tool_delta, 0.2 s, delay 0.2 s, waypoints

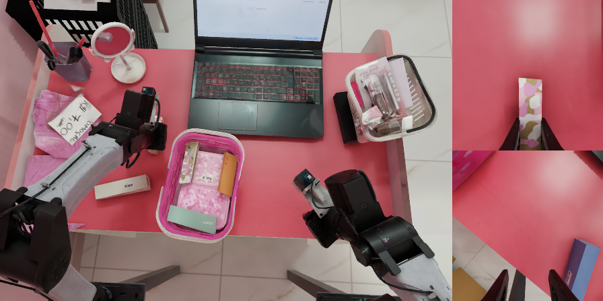R 175 735 70, -24 94 26, 78 2 62, 43. L -212 822 286, 5 92 38, 99 0 -13, 21. Camera 844, -3 96 28, 100 3 0

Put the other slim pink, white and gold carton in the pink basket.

R483559503490512512505 L500500500501500499494
